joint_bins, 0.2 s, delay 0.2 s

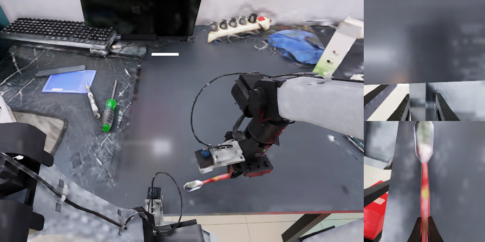R joints 16 84 48 -54 -13 -89, 206 -130 57, -7 22 -97, 97 25 -1, 9. L joints -80 93 24 -17 -20 -78, 89 51 -47, 35 0 -94, -4 -100 -1, 33. Camera -65 0 571, 64 -3 -77, -2 -100 2

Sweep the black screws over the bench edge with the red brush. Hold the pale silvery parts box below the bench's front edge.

112 138 137 128 129 121 0 128 102 139 90 128 128 0
